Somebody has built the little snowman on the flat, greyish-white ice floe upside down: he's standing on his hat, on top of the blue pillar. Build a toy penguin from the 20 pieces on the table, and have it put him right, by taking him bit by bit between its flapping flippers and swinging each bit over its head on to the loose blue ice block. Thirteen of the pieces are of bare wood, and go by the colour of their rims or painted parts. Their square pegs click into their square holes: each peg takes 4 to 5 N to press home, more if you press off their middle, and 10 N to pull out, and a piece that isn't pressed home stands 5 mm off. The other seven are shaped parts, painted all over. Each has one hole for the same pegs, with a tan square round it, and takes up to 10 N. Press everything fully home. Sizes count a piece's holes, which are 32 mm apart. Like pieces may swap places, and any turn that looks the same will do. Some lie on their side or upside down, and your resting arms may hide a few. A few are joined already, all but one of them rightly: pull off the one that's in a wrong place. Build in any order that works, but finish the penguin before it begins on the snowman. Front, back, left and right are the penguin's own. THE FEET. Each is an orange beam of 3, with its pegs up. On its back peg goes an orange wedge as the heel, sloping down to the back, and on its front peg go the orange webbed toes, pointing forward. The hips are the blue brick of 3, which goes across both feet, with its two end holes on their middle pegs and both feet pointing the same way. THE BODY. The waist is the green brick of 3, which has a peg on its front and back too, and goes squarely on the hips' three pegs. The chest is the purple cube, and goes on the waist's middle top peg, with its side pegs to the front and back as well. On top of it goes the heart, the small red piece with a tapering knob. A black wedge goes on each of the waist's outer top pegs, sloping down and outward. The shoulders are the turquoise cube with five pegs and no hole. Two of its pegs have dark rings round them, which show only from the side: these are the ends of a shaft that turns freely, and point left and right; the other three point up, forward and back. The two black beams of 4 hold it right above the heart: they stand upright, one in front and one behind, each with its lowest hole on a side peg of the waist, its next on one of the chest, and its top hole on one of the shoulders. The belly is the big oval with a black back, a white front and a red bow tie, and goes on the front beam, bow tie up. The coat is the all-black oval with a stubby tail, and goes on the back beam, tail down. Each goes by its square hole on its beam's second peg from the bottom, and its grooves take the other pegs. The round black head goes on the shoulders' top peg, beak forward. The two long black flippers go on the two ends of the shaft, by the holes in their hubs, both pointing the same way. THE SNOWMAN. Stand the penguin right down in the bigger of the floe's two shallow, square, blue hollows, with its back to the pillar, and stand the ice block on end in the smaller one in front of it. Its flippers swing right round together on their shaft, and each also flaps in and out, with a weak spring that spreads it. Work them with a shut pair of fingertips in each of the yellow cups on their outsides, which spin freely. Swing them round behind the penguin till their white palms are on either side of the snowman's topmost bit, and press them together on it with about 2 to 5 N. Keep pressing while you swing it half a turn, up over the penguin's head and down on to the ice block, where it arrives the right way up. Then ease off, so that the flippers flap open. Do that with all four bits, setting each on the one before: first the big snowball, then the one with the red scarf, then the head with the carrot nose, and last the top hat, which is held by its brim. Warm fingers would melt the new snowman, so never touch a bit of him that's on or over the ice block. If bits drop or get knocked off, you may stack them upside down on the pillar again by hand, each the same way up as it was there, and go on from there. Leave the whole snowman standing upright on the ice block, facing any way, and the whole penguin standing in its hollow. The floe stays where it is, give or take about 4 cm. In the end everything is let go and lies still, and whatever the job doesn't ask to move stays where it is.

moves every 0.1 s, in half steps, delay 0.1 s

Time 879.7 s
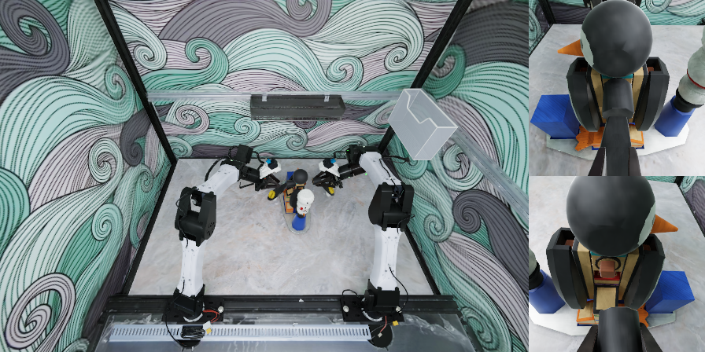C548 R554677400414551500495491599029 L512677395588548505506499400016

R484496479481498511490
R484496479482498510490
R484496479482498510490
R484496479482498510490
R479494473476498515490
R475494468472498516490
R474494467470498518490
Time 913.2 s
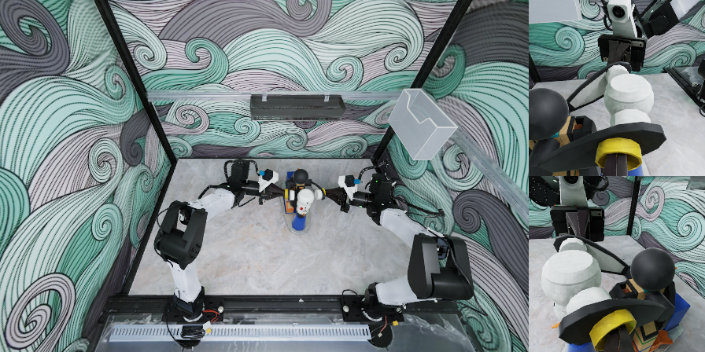C548 R555663375408514535534490593000 L518664373599516496496503400000

R487506498499496498500 L516504497
R489506496 L516504497
R490506495498496501500 L516504497503496503500
R488502492498494501500 L517502496503498503500
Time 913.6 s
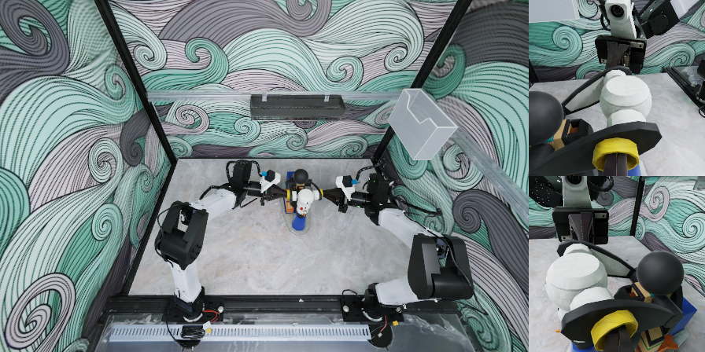C548 R553663374407515533532490594000 L520664372599516496495503400000

R487502491500492503500 L517500496
R487502491500492503500 L517500496503500500500
R487502491500492503500 L516500497
R487502491500492503500 L515500495
R488502489500492503500 L515500495
R488502489500492503500 L515500495
R488502489500492503500 L515500495
R488502489500492503500 L515500495
R488502489500492503500 L515500495
